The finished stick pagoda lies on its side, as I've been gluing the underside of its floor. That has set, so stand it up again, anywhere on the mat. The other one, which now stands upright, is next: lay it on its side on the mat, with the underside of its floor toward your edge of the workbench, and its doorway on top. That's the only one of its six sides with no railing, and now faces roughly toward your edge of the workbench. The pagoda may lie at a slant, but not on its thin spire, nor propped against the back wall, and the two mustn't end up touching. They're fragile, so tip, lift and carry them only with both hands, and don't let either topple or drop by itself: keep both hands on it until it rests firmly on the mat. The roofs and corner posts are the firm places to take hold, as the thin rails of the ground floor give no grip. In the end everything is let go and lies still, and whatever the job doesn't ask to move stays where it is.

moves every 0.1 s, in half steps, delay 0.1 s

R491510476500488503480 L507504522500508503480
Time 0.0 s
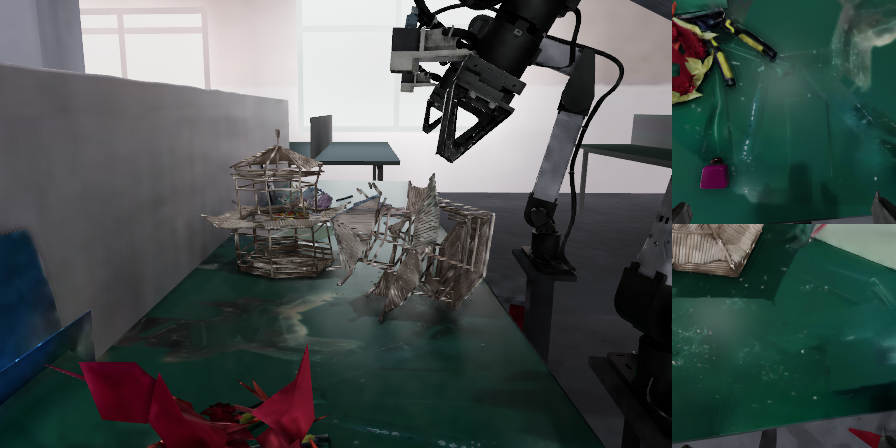C512 R550515578454589506517502599092 L526515401454589505514501599092

R481520454500474506480 L514508544500516506480
R477524438501462511490 L520506560501524508490
R481516433500456516500 L523496562501526514500
R486508432500450518500 L521494558502526515500
R484506433500448518500 L518496556502528513500
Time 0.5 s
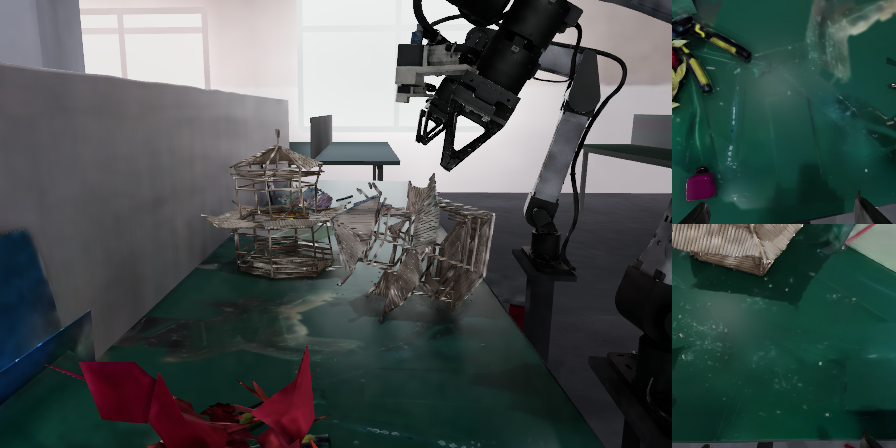C512 R546522569451587497497501600073 L529519411453587512528502596072

R486508434498446517500 L518498553502528513500
R486508437498444517500 L516498554502532513500
R486506437497444519500 L519498554504534514500
R487504436498442520500 L516496554505534512500
R489502437498442520500 L518496553505534512500
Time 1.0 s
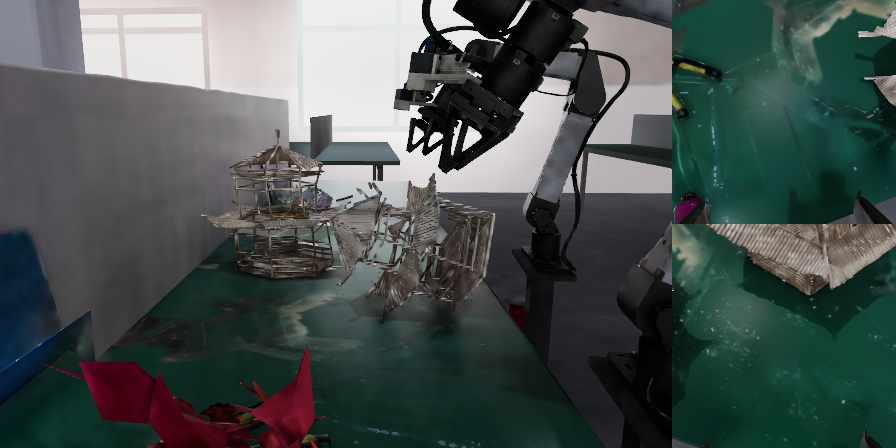C512 R542527561448584483470501595073 L532520419451585519543504590072

R489502437497442521500 L516496554505536512500
R487502438497442521500 L519496554505536512500
R490504438497442519500 L519496554505536512500
R487506438497442519500 L519496554505536512500
R486510440495442517500 L518496553507538514500
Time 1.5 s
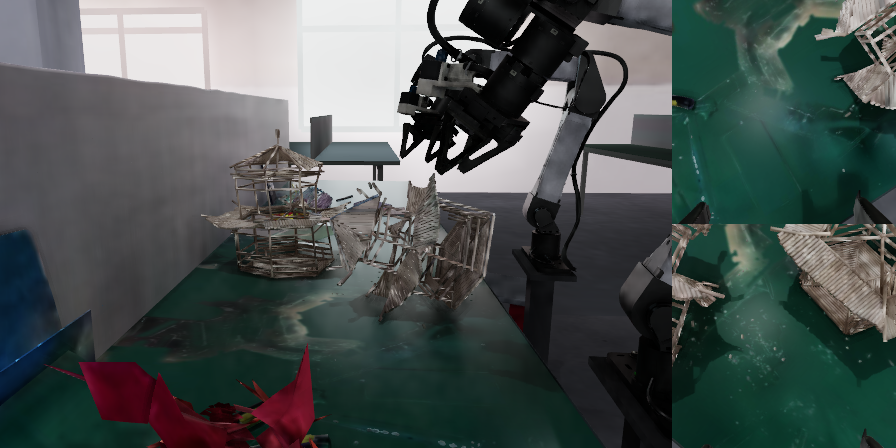C512 R539529552449579466441496581073 L534522428452582530559506580072

R488512441495442517500 L518498553507538514500
R488512441495442517500 L521498552505538512500
R486510440497442519500 L522498554505538512500
R488512441494442519500 L521496552505538512500
R488510441496442520500 L519498554505538512500
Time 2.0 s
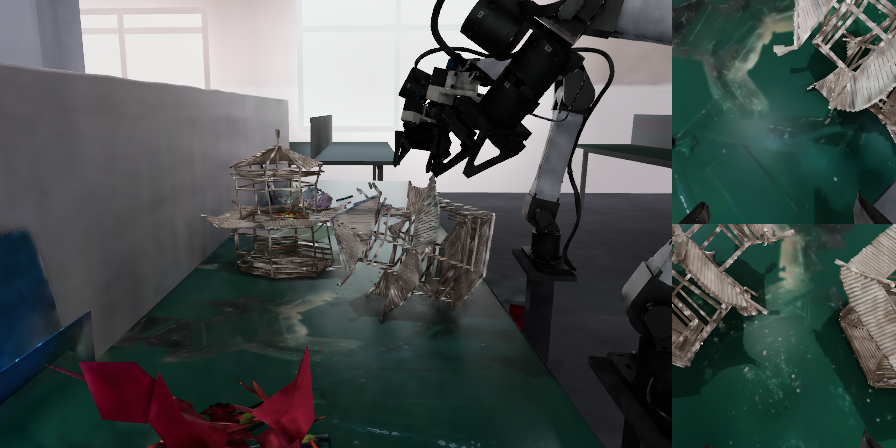C512 R536534543458576451419492558073 L536524436454579540574510566072

R488508441494442522500 L519498554506538511500
R486506440494442522500 L521500555506538511500
R483502440493442523500 L521500555506538511500
R482498439493442526500 L521504558506538511500
R480494438493444526500 L520506560506538511500
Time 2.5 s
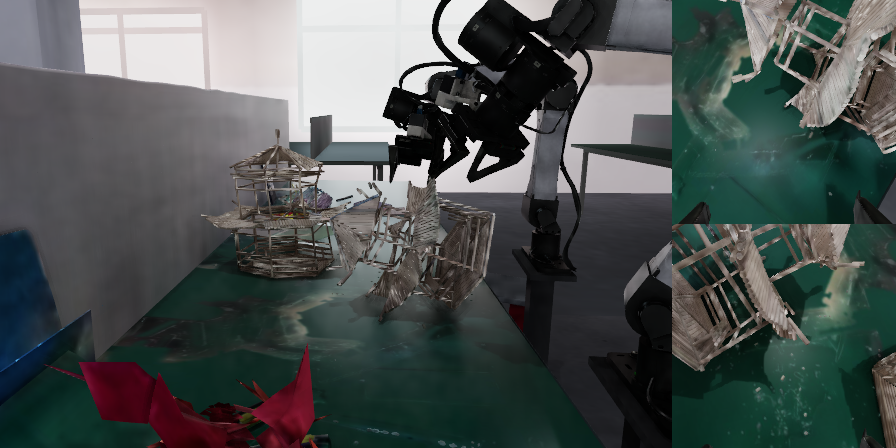C512 R534541533473574438405488528073 L538526446459576550586514550072

R480494435493444526500 L520510562506538511500
R480498432493444526500 L517514565505538510500
R481502433492448525500 L514520563503534508500
R483504437490454523500 L511524560503532505500
R485500447491464519500 L509522548503526505500
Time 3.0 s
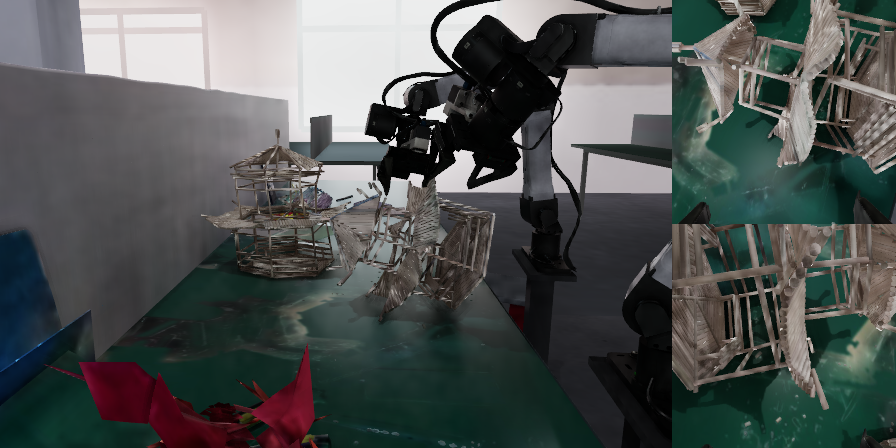C512 R532547522489571431402480496072 L539530457464573559593519532072

R487496454491472516500 L507518541503522503500
R488486468491482516500 L508508528503516503500
R487480478491488513500 L508500521504512501500
R488476484491492511500 L509496514504510501500
R488476487492494509500 L509494514504508501500
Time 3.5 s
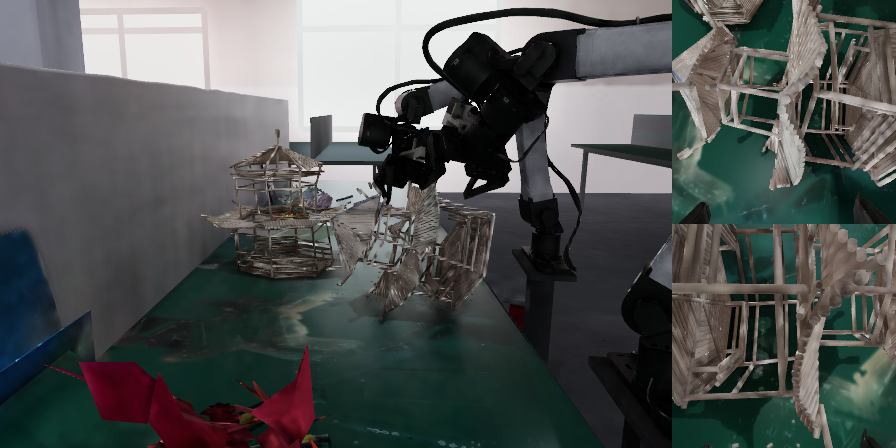C512 R531550517495571429404476483072 L539533461468573561595521525072

R488478487492496506500 L509494514504508501500
R488478487492496506500 L509494514504508501500
R488478487492496506500 L508494512506508500500
R489478485492496506500 L508494512504508501500
R489476485492496506500 L508494512504508501500
R491476486492496506500 L508494512504506501500
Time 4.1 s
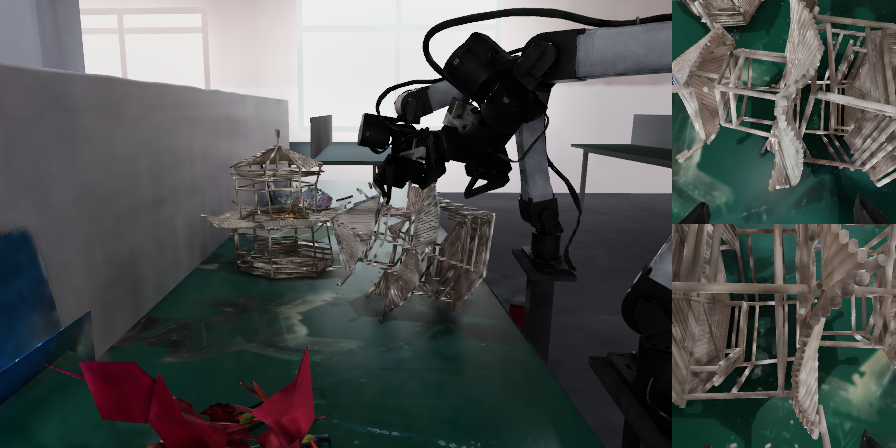C512 R531550517495571429405475482072 L539533461468573561595521524072

R489476485492496506500 L508494512506506500500
R491478486492496506500 L508494512506506500500
R491478486492496506500 L508494512506506500500
R491478486492496506500 L508494512504506501500
R491478486492496506500 L508494512506506500500
R491478486492496506500 L508496509503506500500
R492480488493496505500 L506496508503506500500
R494488492 L506494508
R498494496 L506496508
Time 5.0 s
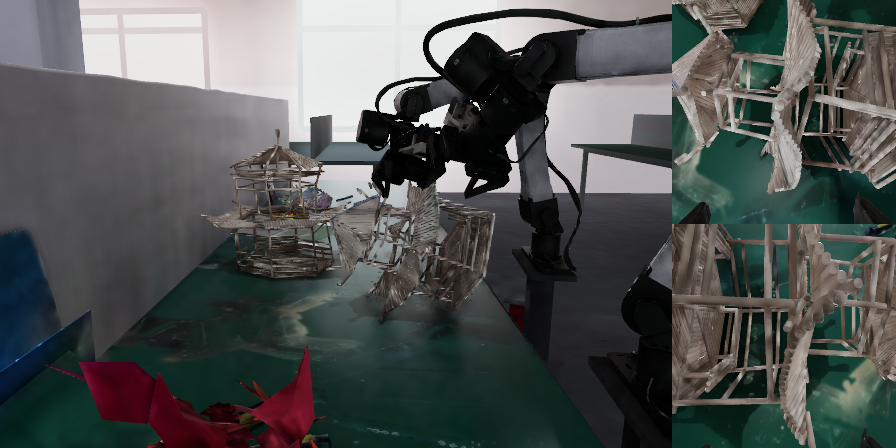C512 R530548516494569427406472482072 L539533462469572562595521524072

L506494508
L506496508
L506496508
L506496508
L506496508
L506494508
L505496507
L502496504
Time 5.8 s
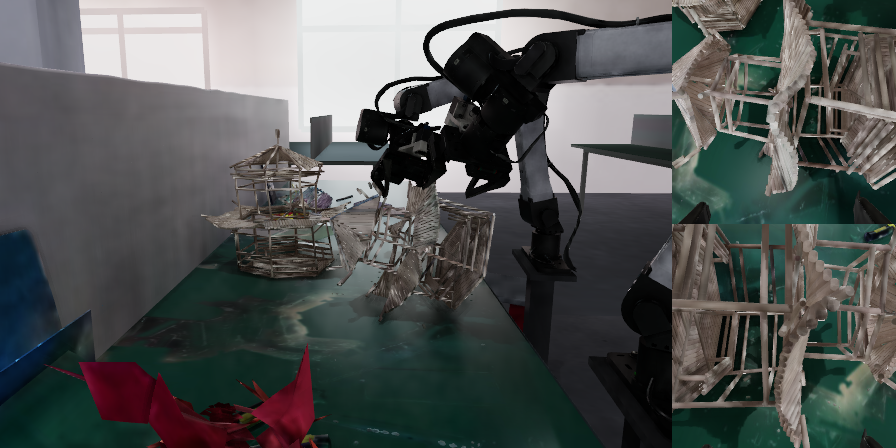C512 R530547515494568427406471482072 L540533462469572562595521523072

L502496504
L500496503
L500496503
L500496503
L500496503
L500496503
L500496503
L500496503
L500496503
L499496502
R495512485 L491508513
R491522471 L483520528
R492534461 L480536535
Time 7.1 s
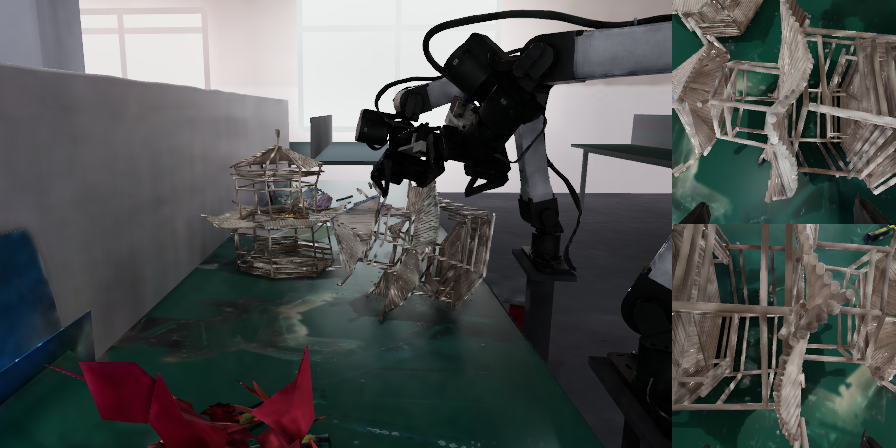C512 R529547514494568427407470481072 L539533464470571564595522521072

R497546460501504493500 L482550532498496496500
R505554467502506489500 L483550525497492495500
R511558472505506486500 L486546519495492496500
R510552482506508487500 L487536512495490496500
R509546489505508488500 L488530508495490496500
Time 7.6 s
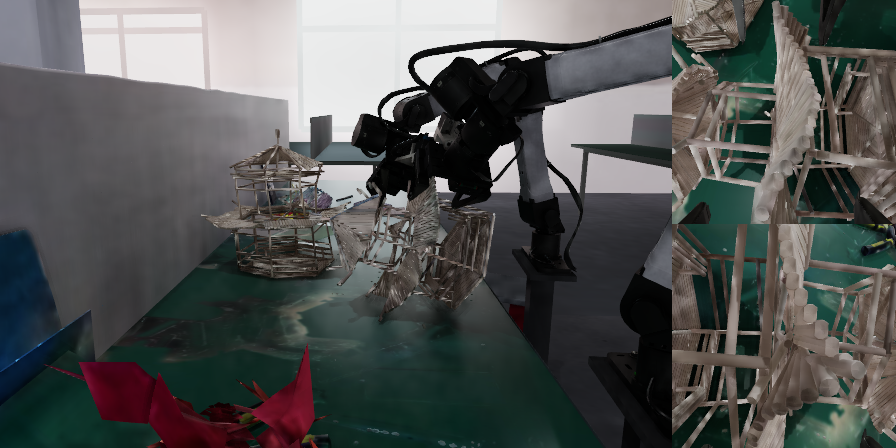C512 R527552505493566425408467479072 L536540472471570566596522519072

R510538498505508488500 L489522501497490497500
R510532504506506490500 L491516495497492497500
R508528507505506491500 L494512492497492497500
R508526507507504492500 L494510492496492499500
R508526507507504492500 L494510492496492499500
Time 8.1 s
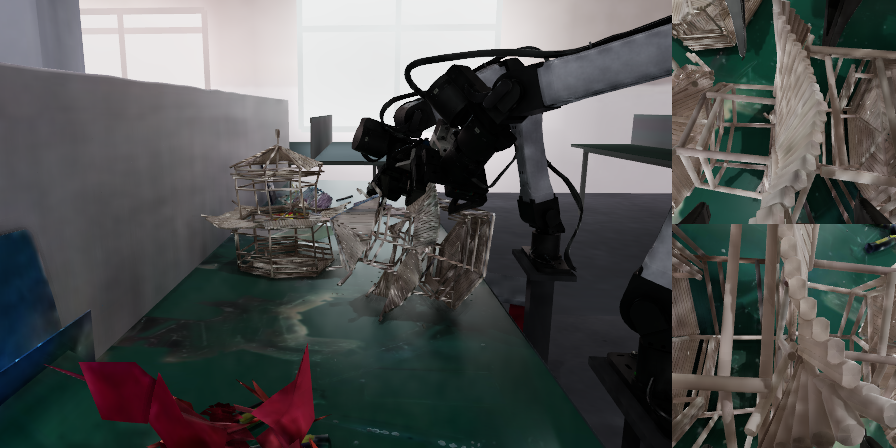C512 R527554503493566425407468480072 L535542474471570565596521519072

R506526508505504494500 L494510492496492499500
R506524508505504494500 L495510493497494497500
R508522509505504494500 L495510493497494497500
R508522509505504494500 L495510493497494497500
R506522508505504494500 L497508495497494497500
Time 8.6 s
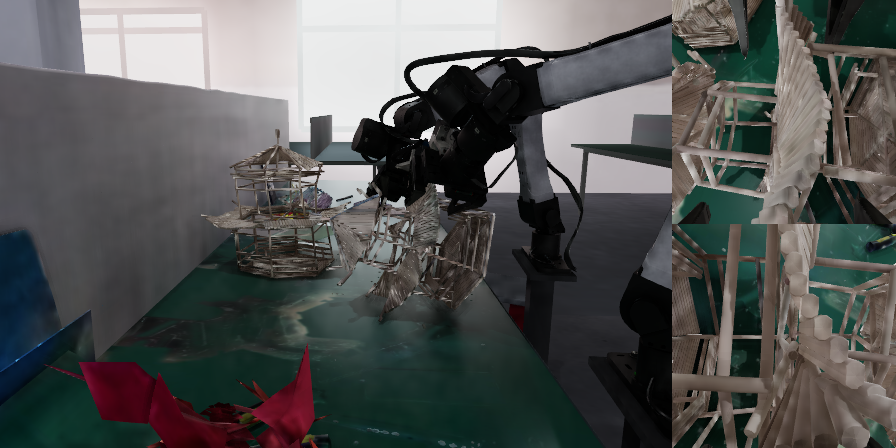C512 R527554503493566425407469480072 L535542474471570565596521520072

R506522508505504494500 L497508495
R506522508505504494500 L497508495
R506522508505504494500 L497506495
R506522508505504494500 L497506495
R508522507504504493500 L497506495
R506516505 L497506495
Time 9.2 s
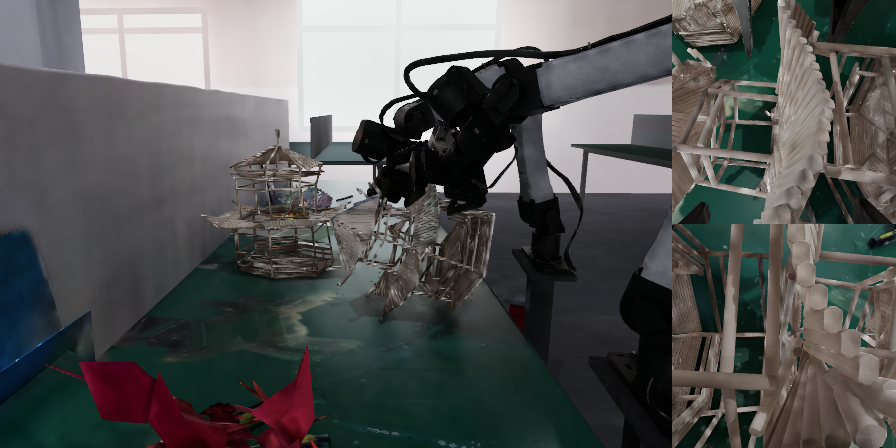C512 R527555503494567426406470481072 L535542474471571564596521521072

R502508504 L497506495
R500504503 L498506496
L498504496
L501504496
L501504496
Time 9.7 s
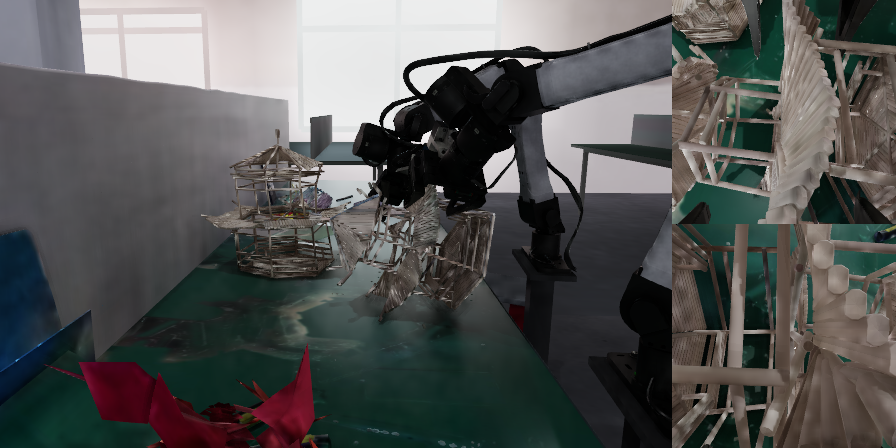C512 R528557504495568427406472481072 L534543473470571564595521522072

L501504496
L501504496
L500504497
L500504497
L500504497
L501504498
L501504498
R500498500500500503492 L501504498500500500492
R500498500502500501492 L501504498500500500492
R500498500500500500484 L501502498500500500484
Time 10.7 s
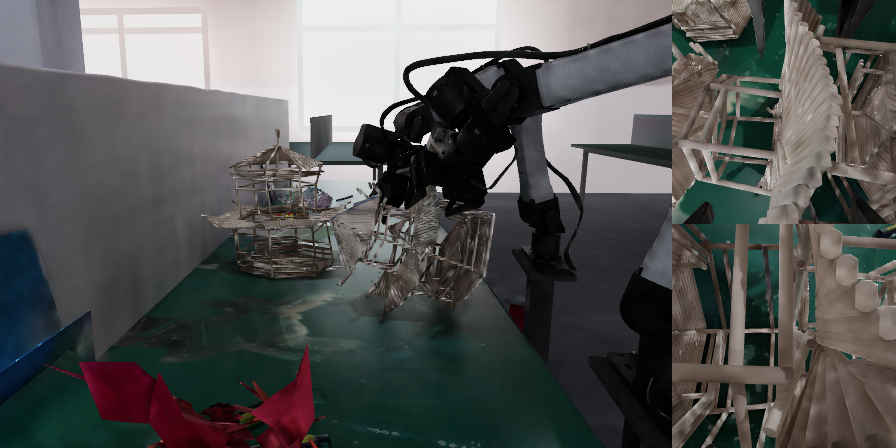C512 R528557504494568427406472481067 L534543473470571563595521522067

R500496500500500500484 L500498500500500500484
R500496500500500500484 L500498500500500500484
R500496500500500500484 L500496500502500501484
R500496500500500500484 L500496500502500501484
R500494500500500500484 L500498500500500500484
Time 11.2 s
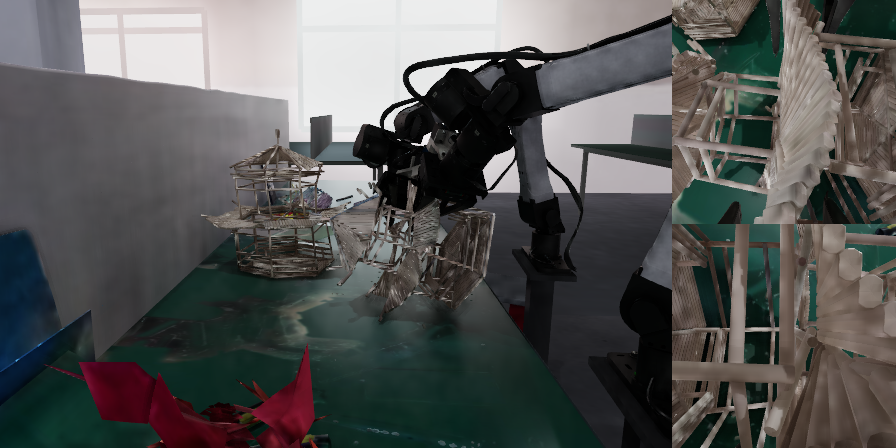C512 R528557504494568427406472481037 L535544473470571563595521522037

R500496500500500500484 L500498500500500500484
R501496498500500500484 L500496500502500501484
R501496498500498500484 L496496499500500503486
R501496498500498500492 L496496499500500503492
R501496498500498500492 L496496499500500503492
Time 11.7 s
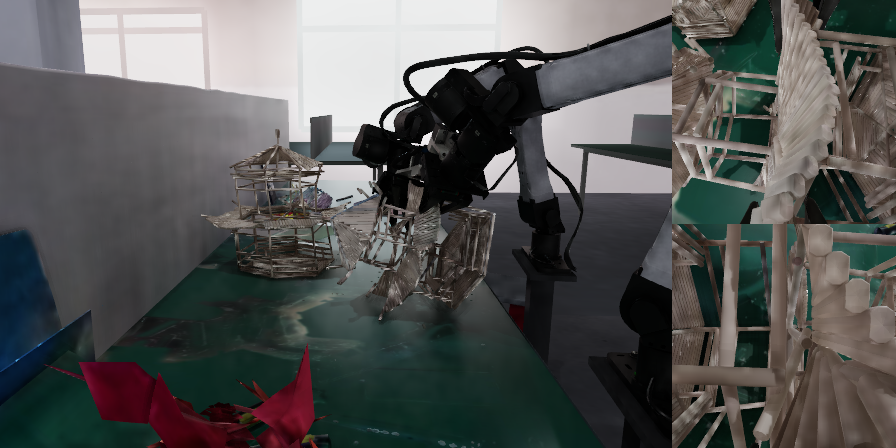C512 R528557504494568427406472482026 L535544473471572563596520522021

R501496498499498502492 L496496499500500503492
R501496498 L496496499
R501496498 L496496499
R501496498 L496496499
R501496498 L496496499
R501496498 L497496500
R501496498 L498496499
R501496498 L500496500
R501496498 L499496502
R500496497 L500496500
R500496497
R501496498 L497496500
R501496498 L498496499
R500474497 L498474499
R495452496499500504490 L497452497
R477416480497500516490 L480418483500502516490
R451386465495502533490 L461390471499504534490
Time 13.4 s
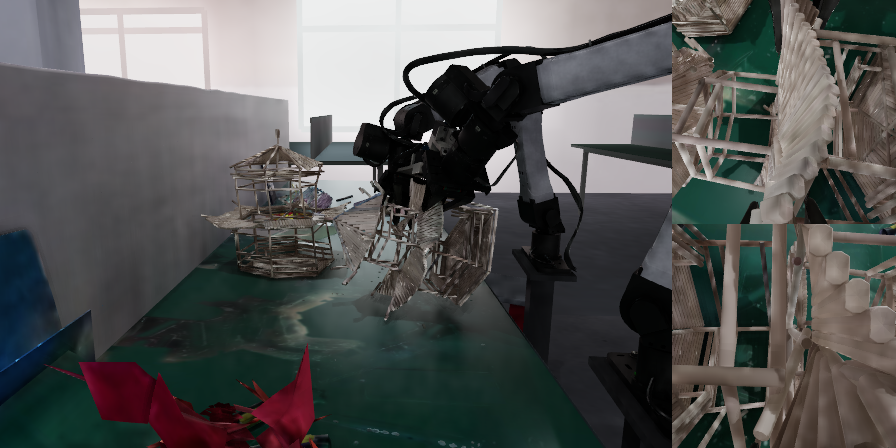C512 R529555504496568427405475481026 L536542473472573563596517522021

R427382450496504547490 L440388453498508551490
R416386435494506556490 L432394438497510561490
R411404425493506560490 L429414427495510567490
R411420422493506560490 L424430426493510568490
R411444422494504559490 L425454424493510566490
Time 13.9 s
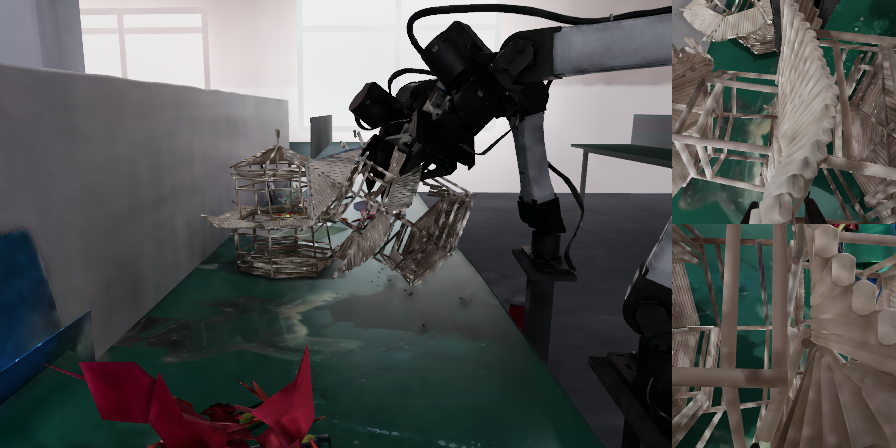C512 R513538493472561426417445486025 L523526462453563562587545519021

R414464419495504554490 L427474423493510563490
R415480421496504553490 L430490422493510560490
R417486422496502553490 L430496425493510560490
R423492427496502550490 L434502429492510557490
R426500433496502547490 L436508436492510552490
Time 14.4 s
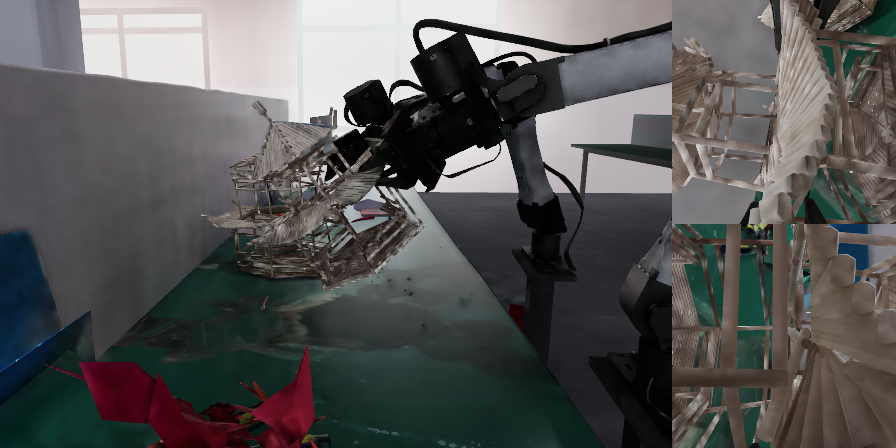C512 R493534477448542425445417491025 L506526446434542562563577514021

R432512441497502540490 L441518443492510546490
R437518445498502538490 L443522447492510543490
R441522449498502536490 L447524451491508540490
R444524451499502534490 L450524454493508539490
R449528452499502531490 L454528455492508536490
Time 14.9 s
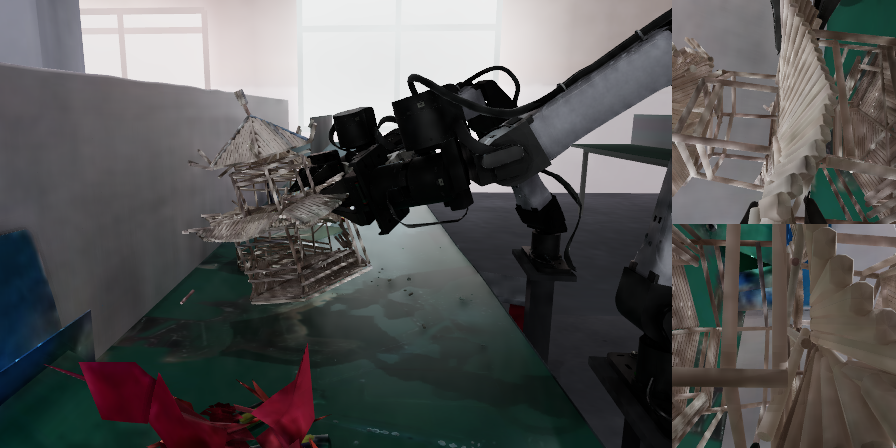C512 R479538466437523426470405495025 L493533435426524563539591511021

R450532454499502531490 L456532456492508536490
R453540456499500528490 L458538460492506533490
R455548460500500527490 L461544463492506530490
R461560466502500523490 L467556468492506527490
R468570470501500520490 L473564471492506525490
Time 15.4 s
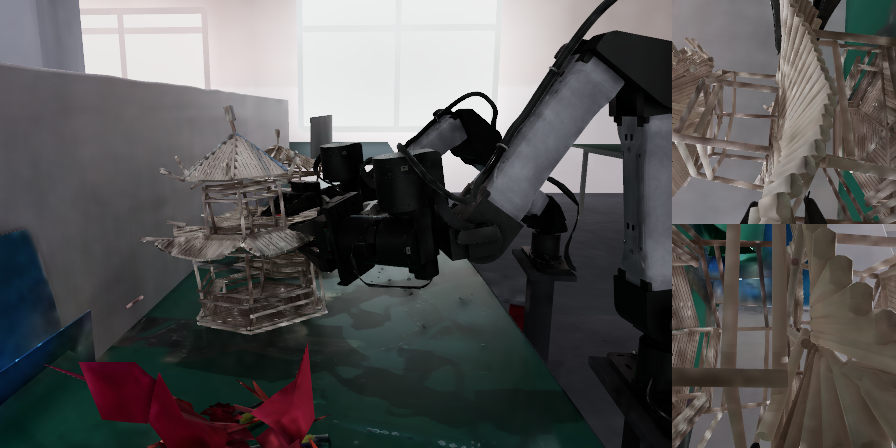C512 R468547458432509427489401497025 L482544427424511564521597509021

R482572479501500514490 L486562483493506517490
R492570488502500507490 L496558489494504513490
R498552493502500507490 L501538496494504510490
R498540496502500507490 L503528497494504510490
R498532496502500507490 L503518497494504510490
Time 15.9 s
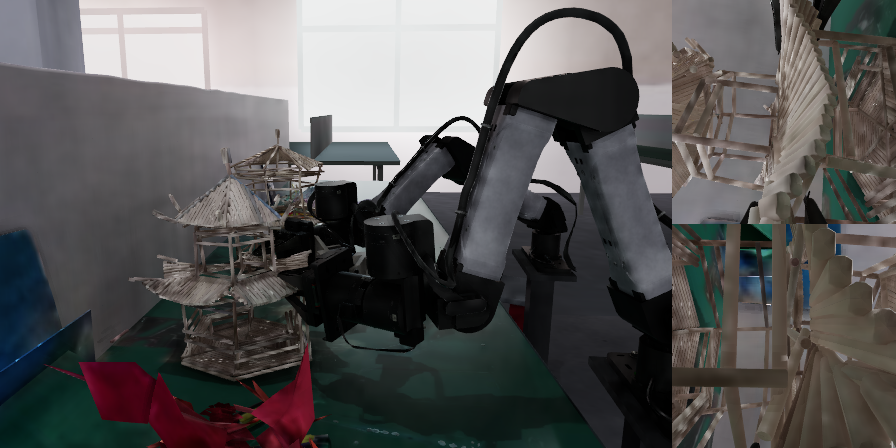C512 R466561455432505427495400498025 L479559424424507565515599508021

R498532496 L503520497495504509490
R498530496 L503516497495504506490
R498526496 L503512497495504503490
R498526496 L503512497495504503490
R498526496 L503510497495504503490
